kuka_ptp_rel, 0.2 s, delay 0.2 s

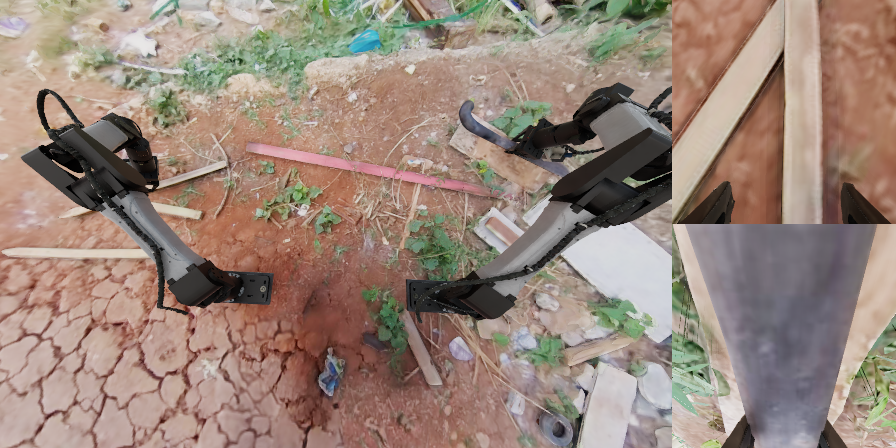R joints -34 150 128 -50 -17 82, 498 -574 116, 40 8 -91, -85 41 -34, 37. L joints 41 160 127 -51 -35 -68, 341 711 41, -30 49 -82, 92 38 -11, 63. Camera 65 11 683, 23 1 -97, 4 -100 0

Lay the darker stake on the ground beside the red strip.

R: PTP_REL {A1 0.05, A2 0.64, A3 0.19, A4 0.48, A5 0.02, A6 0.05}
R: GRIP(0.0)
L: PTP_REL {A1 0.09, A2 1.18, A3 0.41, A4 0.96, A5 0.02, A6 0.12}
L: GRIP(63.1)
